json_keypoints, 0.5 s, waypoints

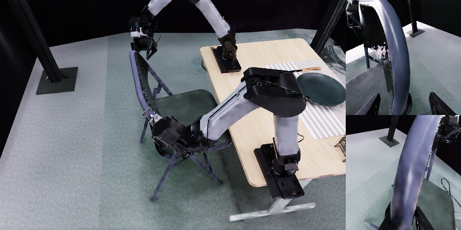R -396 -100 74, -35 83 -43, 77 52 37, 29. L -435 308 71, -33 -88 -35, -87 42 -24, 69. Camera -414 -631 761, 9 63 -77, 99 -14 0
{"right": {"points": [-353.8, -199.9, 125.7, -415.1, -112.9, 65.0, -376.9, -87.4, 83.1]}, "left": {"points": [-395.8, 413.3, 113.6, -474.1, 327.1, 60.5, -396.3, 289.2, 82.2]}}

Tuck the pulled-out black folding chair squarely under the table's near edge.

{"right": {"points": [-354.4, -201.1, 124.2, -406.2, -109.5, 65.7, -391.1, -98.5, 73.0]}, "left": {"points": [-409.2, 388.5, 129.1, -473.5, 302.3, 59.3, -396.4, 267.2, 89.7]}}
